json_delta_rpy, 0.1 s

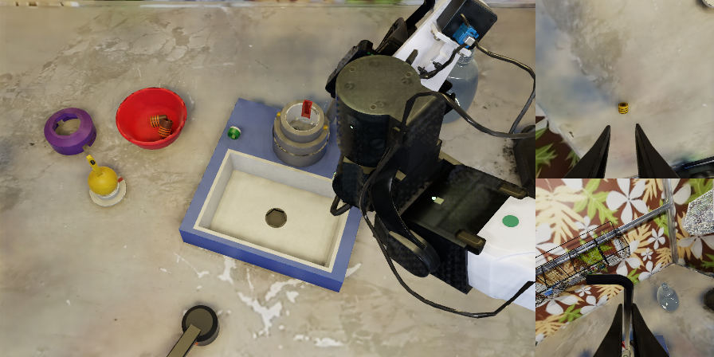R 378 -136 309, 95 -29 -8, -30 -87 -40, 11. L 245 409 59, 15 -7 -99, -41 -91 0, 31. Camera 4 0 696, 48 0 -88, 0 -100 0

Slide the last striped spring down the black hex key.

{"right": {"grip": 0.00}, "left": {"position": {"x": 0.4, "y": -0.1, "z": -1.8}, "rotation": {"roll": 0.1, "pitch": -0.1, "yaw": 0.4}, "grip": 0.34}}
